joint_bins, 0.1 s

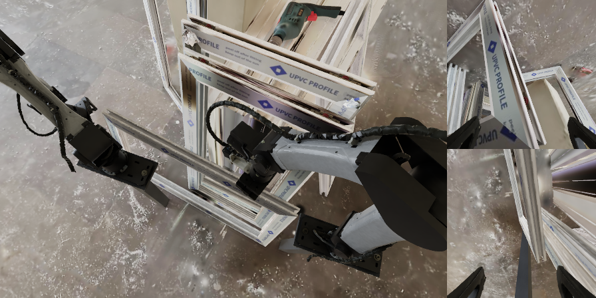R joints 68 99 45 -35 -4 -3, 87 -68 584, -6 4 -100, 94 -33 -7, 76. L joints 70 148 61 -3 24 -65, 173 582 397, 38 -14 -91, 68 71 17, 93. Camera -110 -45 1285, 35 13 -93, 34 -94 0

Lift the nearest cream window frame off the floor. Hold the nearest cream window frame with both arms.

128 139 129 139 128 124 206 132 135 129 135 129 121 255
